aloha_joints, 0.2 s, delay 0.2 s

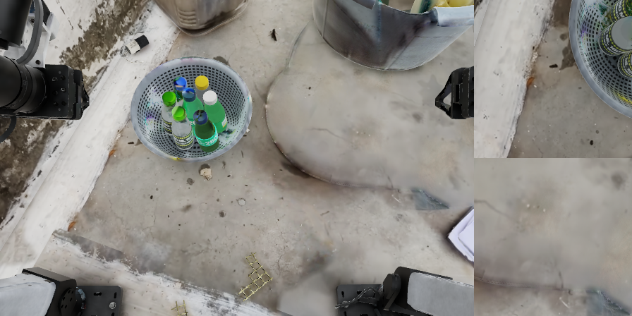R joints -13 78 97 -84 -6 -11, 275 -354 305, 44 0 -90, -1 -100 -1, 61. L joints -17 78 98 -85 -6 -14, 274 245 308, 44 -2 -90, -3 -100 0, 59. Camera -19 -6 742, 41 -1 -91, -1 -100 1
[-0.295, 1.365, 1.716, -1.479, -0.111, -0.244, 0.62, -0.226, 1.355, 1.692, -1.471, -0.099, -0.192, 0.65]

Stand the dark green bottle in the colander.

[-0.292, 1.363, 1.723, -1.457, -0.142, -0.246, 0.63, -0.226, 1.355, 1.692, -1.471, -0.099, -0.192, 0.64]
